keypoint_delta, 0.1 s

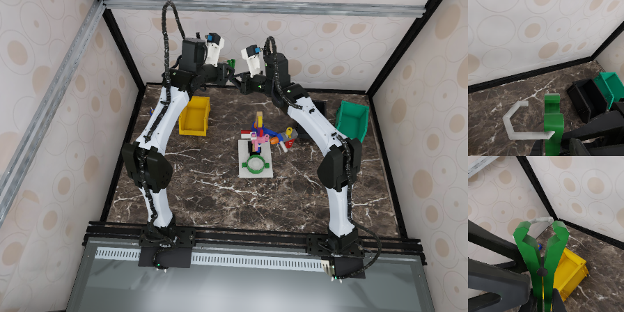R -5 656 651, -80 30 53, 60 44 67, 12. L -20 626 656, 61 48 63, 79 -35 -50, 23. Camera 978, 0 89 47, 100 0 0

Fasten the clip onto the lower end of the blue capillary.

R500500500508505508493495492 L505502509500497503492500507
